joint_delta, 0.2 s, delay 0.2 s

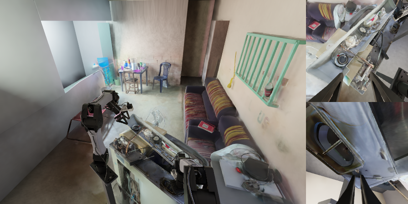R joints 39 95 53 -49 0 -18, 198 -146 17, -2 -1 -100, 84 -55 -1, 13. L joints 34 89 86 -86 40 88, 282 374 220, 35 -52 -78, -81 -58 2, 63. Camera -233 -323 855, 66 57 -49, 66 -75 0

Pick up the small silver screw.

R507508507520500502500 L500500500500500500499
